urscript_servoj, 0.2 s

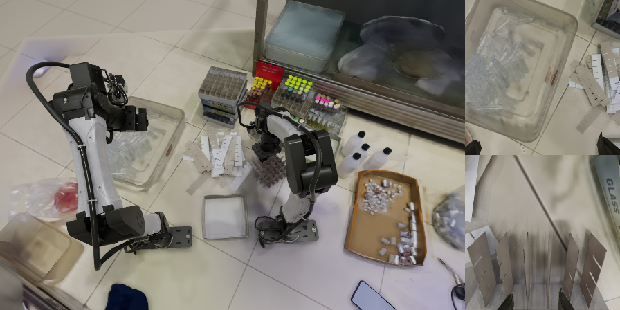R joints 10 96 60 -56 0 -21, 271 -166 50, -2 0 -100, 52 -85 -1, 34. L joints 13 76 98 -84 7 12, 272 257 309, 46 -1 -89, -2 -100 1, 92. Camera -164 -35 892, 47 0 -88, -5 -100 -2
servoj([0.1778, 1.6696, 1.0532, -0.9773, 0.0071, -0.3651]) # right
rq_move(160) # right
servoj([0.2184, 1.3349, 1.7035, -1.4743, 0.1200, 0.2137]) # left
rq_move(0) # left

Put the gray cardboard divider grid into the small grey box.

servoj([0.1747, 1.6847, 1.0310, -0.9449, 0.0070, -0.3640]) # right
rq_move(164) # right
